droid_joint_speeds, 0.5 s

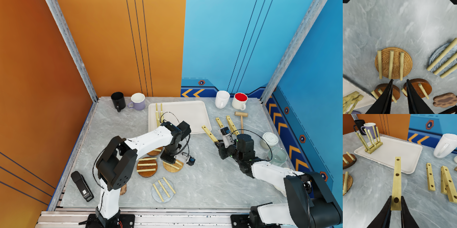R joints 11 79 26 20 -15 -10, 347 -188 88, 74 42 -52, 49 -87 0, 18. L joints -44 112 85 -63 0 72, 264 50 65, 1 -1 -100, -90 43 -1, 28. Camera -129 51 874, 65 0 -76, 0 -100 0

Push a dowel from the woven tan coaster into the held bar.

[0.00, 0.00, 0.00, 0.00, 0.00, 0.00, 1.00, -0.02, 0.07, -0.11, 0.14, -0.01, 0.00, 0.70]
